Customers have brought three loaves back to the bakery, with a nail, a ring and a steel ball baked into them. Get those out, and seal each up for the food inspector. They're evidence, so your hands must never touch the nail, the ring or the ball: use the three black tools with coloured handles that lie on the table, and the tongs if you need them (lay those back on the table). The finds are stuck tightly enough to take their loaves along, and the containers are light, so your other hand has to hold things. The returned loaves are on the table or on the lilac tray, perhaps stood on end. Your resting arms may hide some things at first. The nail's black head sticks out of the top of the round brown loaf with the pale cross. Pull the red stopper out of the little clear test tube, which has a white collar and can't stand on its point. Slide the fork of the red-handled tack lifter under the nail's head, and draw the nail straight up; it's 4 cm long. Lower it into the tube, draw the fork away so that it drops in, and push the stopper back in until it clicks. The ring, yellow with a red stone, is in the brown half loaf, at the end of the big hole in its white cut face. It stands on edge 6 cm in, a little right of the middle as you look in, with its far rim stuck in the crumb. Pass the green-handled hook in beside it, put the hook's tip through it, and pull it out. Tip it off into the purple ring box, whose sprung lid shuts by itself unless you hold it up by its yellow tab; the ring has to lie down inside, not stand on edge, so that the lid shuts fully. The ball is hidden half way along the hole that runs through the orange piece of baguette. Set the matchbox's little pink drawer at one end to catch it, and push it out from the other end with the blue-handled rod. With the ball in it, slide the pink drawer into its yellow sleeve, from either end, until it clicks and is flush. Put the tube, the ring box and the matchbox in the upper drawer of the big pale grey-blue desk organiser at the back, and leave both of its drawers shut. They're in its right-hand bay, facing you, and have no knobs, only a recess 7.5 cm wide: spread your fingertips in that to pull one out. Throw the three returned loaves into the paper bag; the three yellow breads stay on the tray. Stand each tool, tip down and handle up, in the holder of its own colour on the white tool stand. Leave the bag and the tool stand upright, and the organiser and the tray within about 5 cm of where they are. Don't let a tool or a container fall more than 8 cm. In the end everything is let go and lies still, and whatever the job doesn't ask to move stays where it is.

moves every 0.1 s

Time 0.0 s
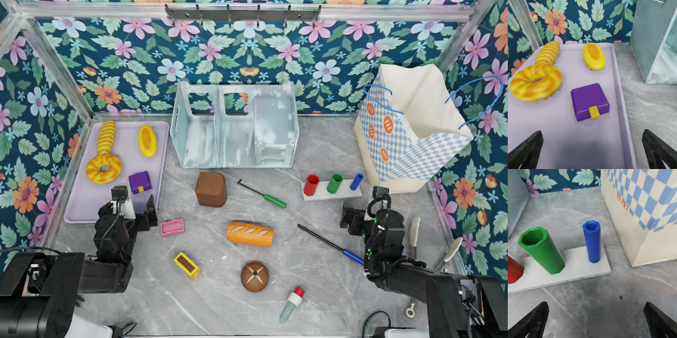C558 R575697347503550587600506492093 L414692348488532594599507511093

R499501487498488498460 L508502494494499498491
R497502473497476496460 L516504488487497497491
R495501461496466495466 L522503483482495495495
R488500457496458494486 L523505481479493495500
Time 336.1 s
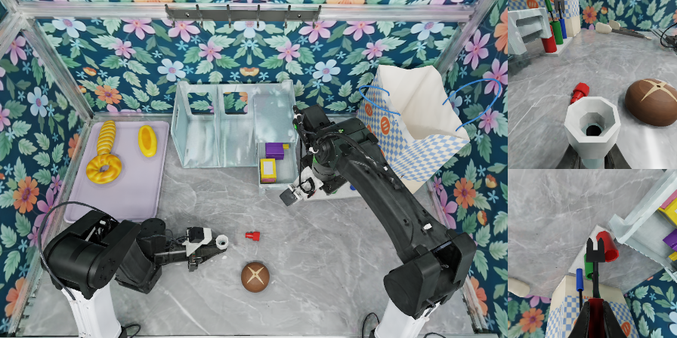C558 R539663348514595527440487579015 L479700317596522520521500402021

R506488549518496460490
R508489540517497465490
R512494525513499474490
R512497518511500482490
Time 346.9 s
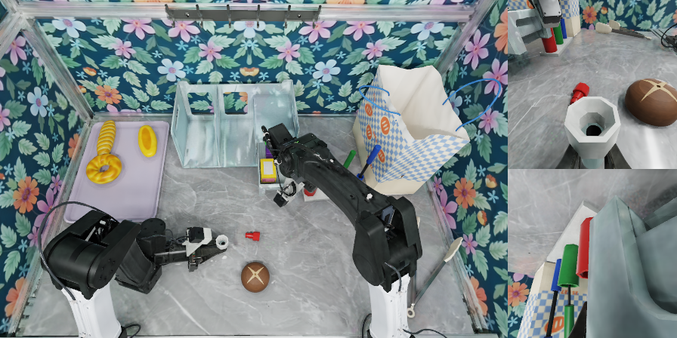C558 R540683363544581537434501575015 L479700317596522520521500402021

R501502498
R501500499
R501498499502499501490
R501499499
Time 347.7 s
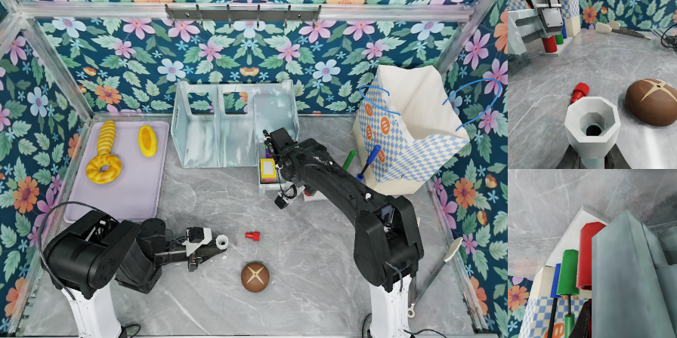C558 R541686364545581539435500576015 L479700317596522520521500402021

R499501496
R499501495
R499501495
R499501495
R498501496
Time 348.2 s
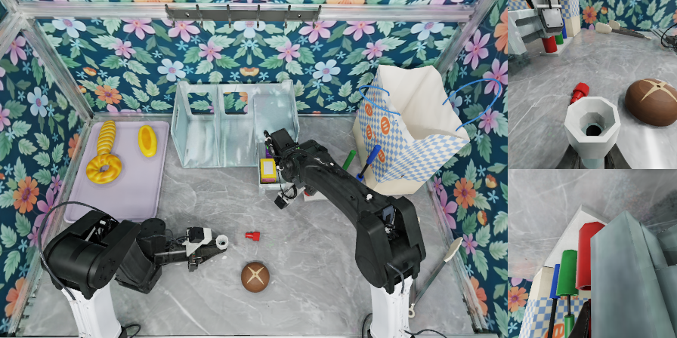C558 R541686364544580540435498576015 L479700317596522520521500402021

R499501497
R500500497
R500500497
R499500497
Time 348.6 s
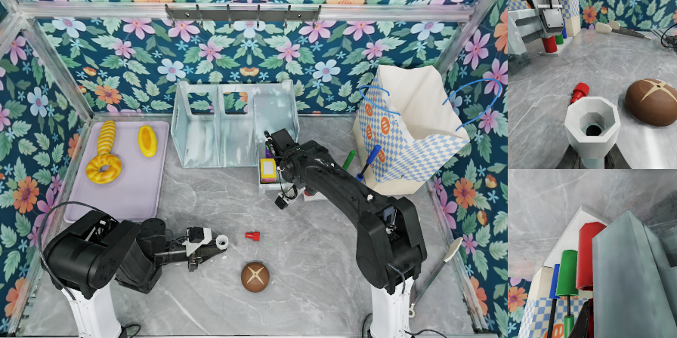C558 R541686364544580540434498575015 L479700317596522520521500402021

R500500498
R500500497
R500500497
R500500498
hold
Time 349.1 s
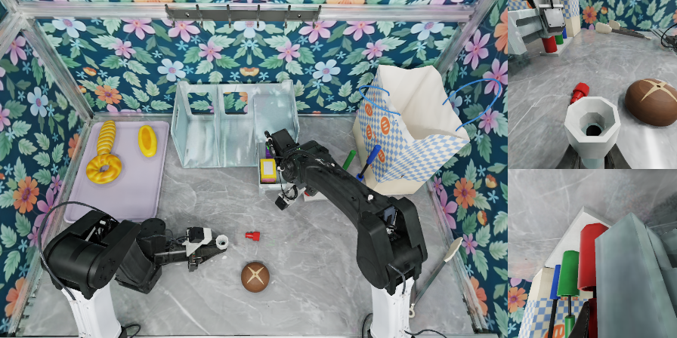C558 R541687363543581540434498575015 L479700317596522520521500402021

hold
hold
hold
hold
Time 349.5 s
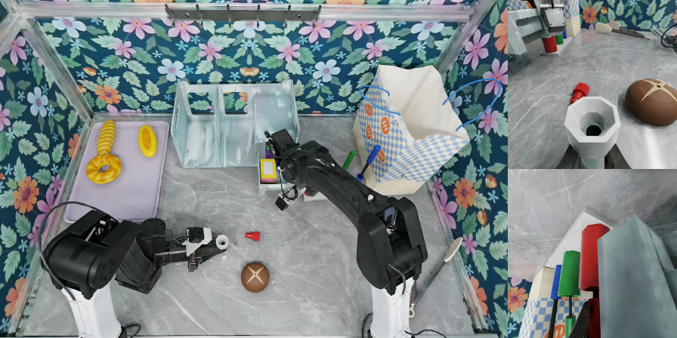C558 R541687363543581539434499575015 L479700317596522520521500402021

R499500500500500499522
R499500500500500499522
R499500501501500500517
R494501505
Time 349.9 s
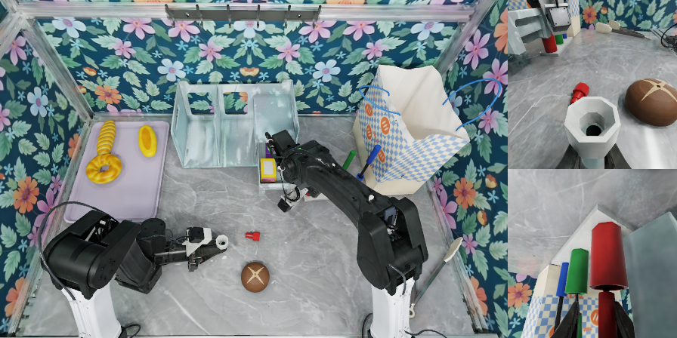C558 R543686362546581537434503575035 L479700317596522520521500402021

R493501506503500502500
R494501505502500502500
R494501505502500502500
R494501505
R489489500
R484478495
R481470488502501504500
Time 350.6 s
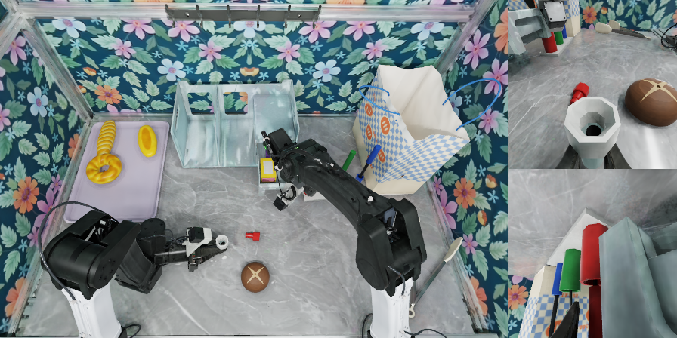C558 R540684362543581539433500575035 L479700317596522520521500402021

R486467482500503504500
R498472474498508511500
R503474469497512517500
R508478463497516527500
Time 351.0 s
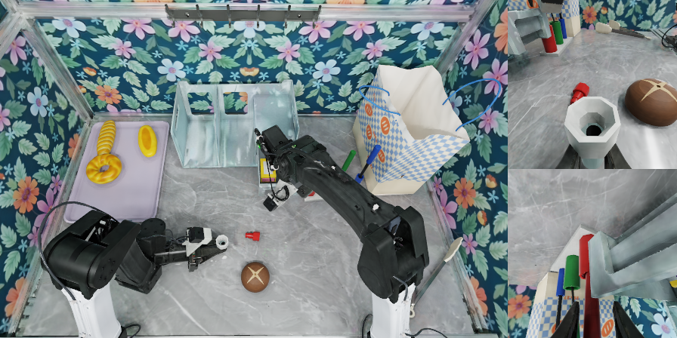C558 R532678356532587537436491577035 L479700317596522520521500402021

R512485459496519533500
R514493459494521537500
R511495464495522540500
R500499469495522542500
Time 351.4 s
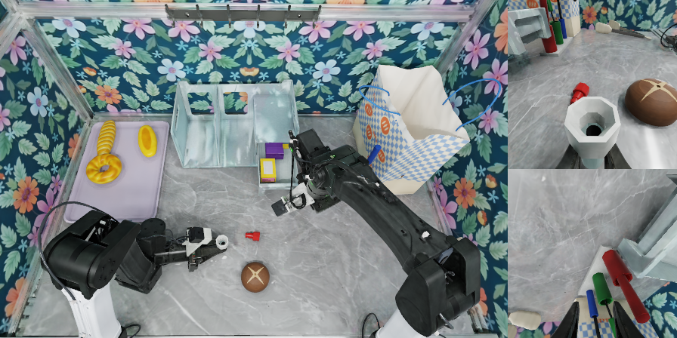C558 R537676342505596526457478588035 L479700317596522520521500402021

R492503470495520543500
R477511476492519544500
R467517481490517545500
R454525487488515545500
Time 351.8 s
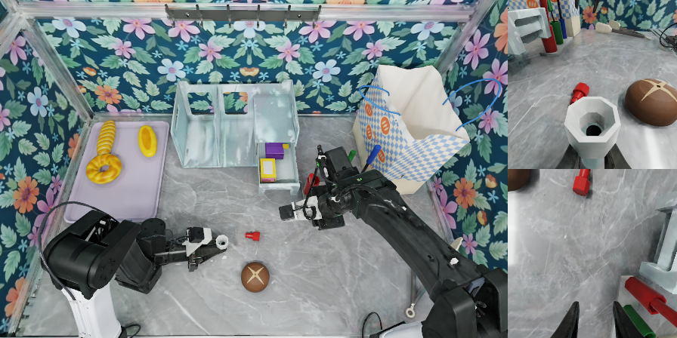C558 R532683331470594517483477596035 L479700317596522520521500402021

R447529490487514546500
R445527495487513545500
R444523499488512544500
R447520503489511541500
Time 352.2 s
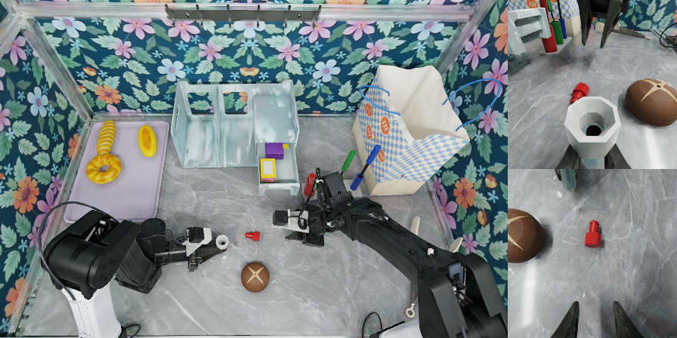C558 R519696325438578508502491600035 L479700317596522520521500402021

R450518502490509538500
R464504507495507528500
R478492512500505519500
R488484515503504512500
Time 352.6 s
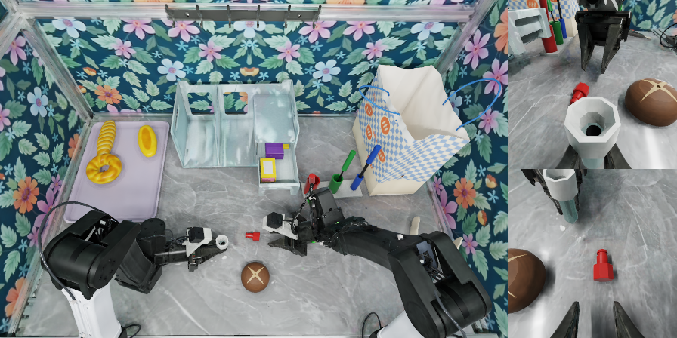C558 R509701324422562507509500600035 L479700317596522520521500402021

R494488511502503507500
R498494506500502504500
R500497504499502503500
R501498503
